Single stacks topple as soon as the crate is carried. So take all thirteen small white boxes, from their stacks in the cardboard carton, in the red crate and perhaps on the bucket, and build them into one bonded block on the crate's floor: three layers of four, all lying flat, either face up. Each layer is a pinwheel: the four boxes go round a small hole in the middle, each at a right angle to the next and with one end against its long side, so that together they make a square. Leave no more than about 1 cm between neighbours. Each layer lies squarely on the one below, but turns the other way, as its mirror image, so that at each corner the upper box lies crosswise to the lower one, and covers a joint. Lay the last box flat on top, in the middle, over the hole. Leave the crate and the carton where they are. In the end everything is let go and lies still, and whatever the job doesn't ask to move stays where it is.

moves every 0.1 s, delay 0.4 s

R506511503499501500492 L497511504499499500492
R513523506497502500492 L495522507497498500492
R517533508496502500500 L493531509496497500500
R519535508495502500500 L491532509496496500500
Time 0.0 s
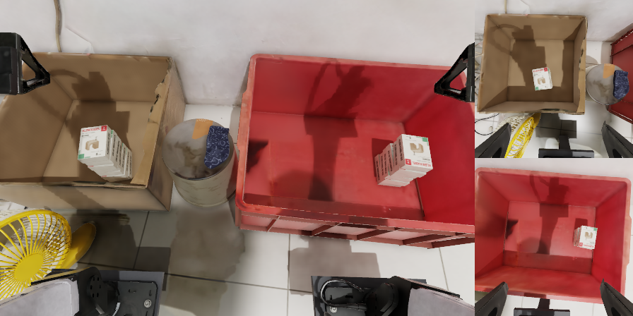C565 R579569307500588547600501498092 L426566310499587549600502499092

R519536507495502500500 L490532509496496500500
R519536507495501500500 L489532510496495500500
R519536507495501500500 L489533510495495499500
R519536507495501500500 L489534510495495499500
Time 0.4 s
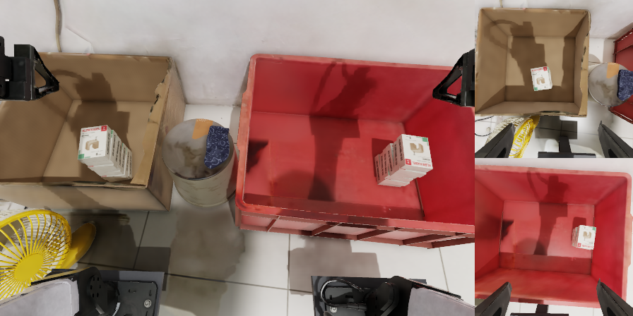C565 R583576310501589545600501496084 L426574312499589547600501499085

R519537507495501501500 L488534509495494499500
R519537507495502501500 L489534509496494500500
R519537507495502501500 L489534509496494500500
R518537506495502501500 L489534509495495500500
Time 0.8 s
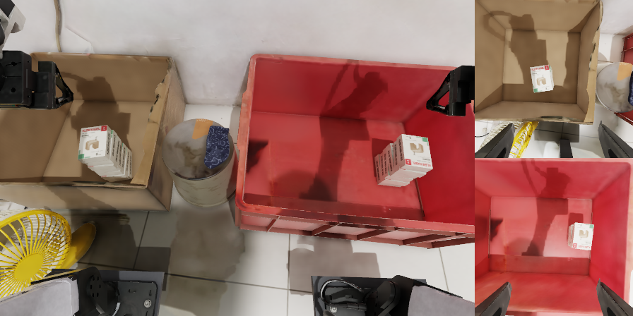C565 R589587313502591541600501493084 L423584316499591542600501501085

R519537506495502500500 L488534508495495499500
R519537505495502500500 L488535508495494499500
R519537505495502500500 L488534508495494499500
R519537504495502500500 L489534509495494499500
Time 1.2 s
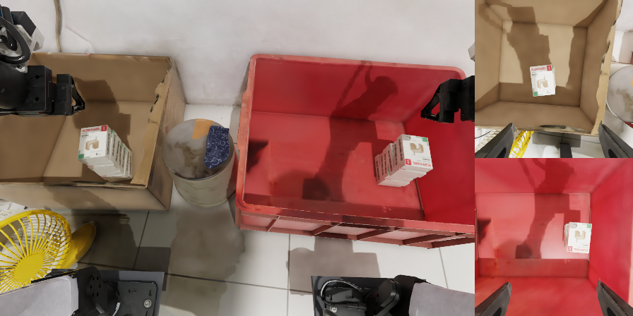C565 R595597316503593537599501490084 L421594319498592539600501504085

R519538505495502501500 L489535508495495499500
R519538504495502501500 L489535508495495499500
R519539504494502501500 L489535507495495500500
R518538504494502501500 L489535507495494500500
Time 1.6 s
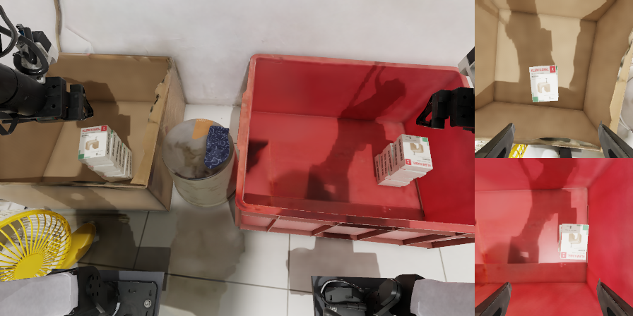C565 R602610319504594533599500487084 L418607323497594534600500508085

R517536504495502500500 L489533506495494499500
R516531504496502500500 L489530505496495499500
R514525502497501500500 L490525504497495500500
R510522500 L494521502498496500500
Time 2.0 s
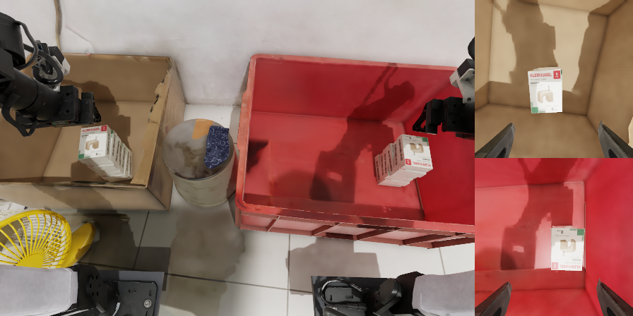C565 R607620322504596529599500484084 L416616326497595530599500511085

R506517500 L495519500498497500500
R503516499 L496517498
R501517496 L497515498
R501517496 L497513498
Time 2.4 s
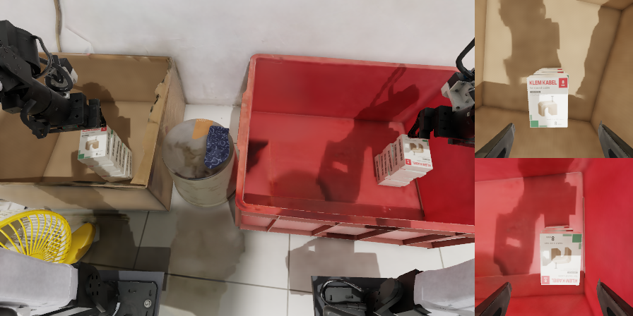C565 R611630323504597524598500482084 L413626328497597526599500514085

R500516495 L496512499
R501515496 L496513499
R501515496 L497513498
R501512496 L497510498
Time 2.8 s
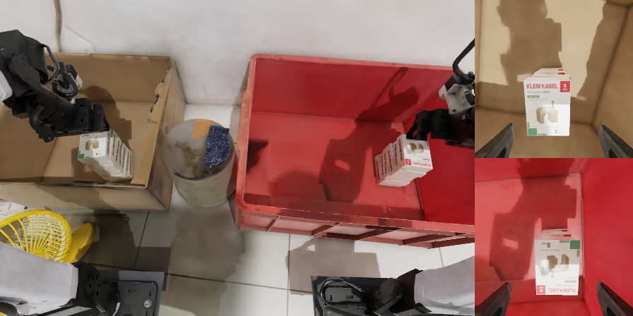C565 R613634324505597525598500482084 L413631328496597525599500515085

R500509495 L497507498
R501507496 L496504499
R501506496 L496504499
R501506497 L497504499
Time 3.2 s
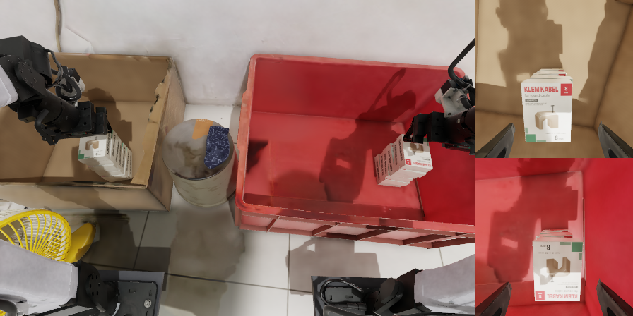C565 R613637324505597525598500482084 L413633328496597525599500515085

R501506497 L496504499
R501505497 L497504498
R501504498 L498502499
R500502499
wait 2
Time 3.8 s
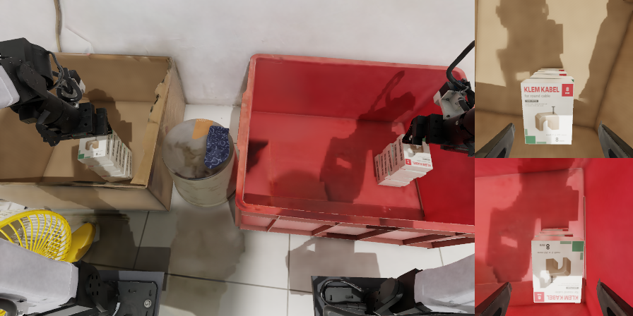C565 R613638324505597524598500482084 L413635328496597524599500516085

hold
hold
R500509500 L496507498
R501516499 L494512497501499500500
